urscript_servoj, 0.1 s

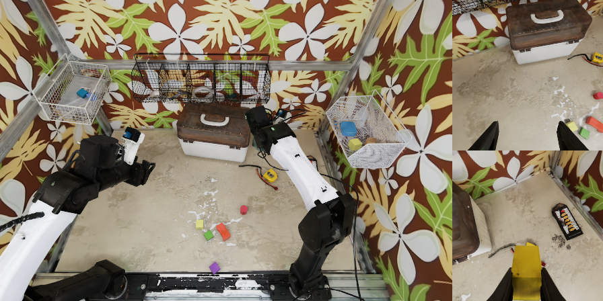R joints 22 100 102 -62 34 43, 423 -231 269, 58 -35 -74, -51 -86 2, 28. L joints -25 63 79 -56 -3 0, 284 191 341, 72 -25 -64, -36 -93 -4, 58. Camera -108 -60 898, 62 0 -78, 0 -100 0
servoj([0.3802, 1.7492, 1.7815, -1.0750, 0.5938, 0.7474]) # right
rq_move(179) # right
servoj([-0.4291, 1.0970, 1.3870, -0.9716, -0.0603, -0.0004]) # left
rq_move(102) # left

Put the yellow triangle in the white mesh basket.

servoj([0.3334, 1.7064, 1.8253, -1.0981, 0.5654, 0.7002]) # right
rq_move(255) # right
servoj([-0.5262, 1.0969, 1.3218, -1.0026, -0.1299, -0.0495]) # left
rq_move(100) # left
